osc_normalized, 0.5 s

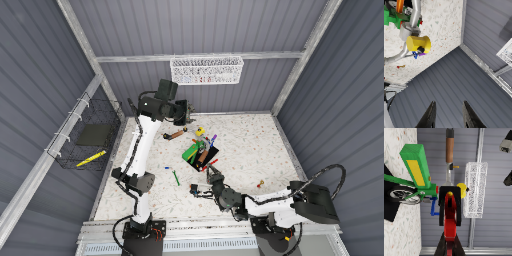R 215 -7 213, 96 28 2, -2 2 100, 7. L 369 56 390, 39 -66 -65, 80 -12 59, 33. Camera -118 74 898, 64 -1 -77, -3 -100 -1

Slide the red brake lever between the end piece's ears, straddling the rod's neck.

[-0.033, -0.028, -0.001, 0.014, -0.014, -0.030, 1.00, 0.000, 0.000, 0.000, 0.000, 0.000, 0.000, 0.27]
